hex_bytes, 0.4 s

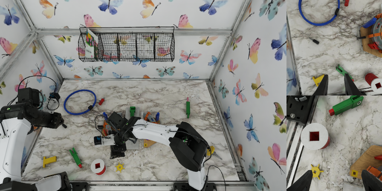R -159 781 292, -53 83 -16, -23 4 97, 87. L -394 649 373, 7 91 41, 99 0 -17, 29. Camera 883, 0 78 63, 100 0 0

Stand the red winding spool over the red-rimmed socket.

8F36408CB7F477C7E61318008008007FD7F87FDB19
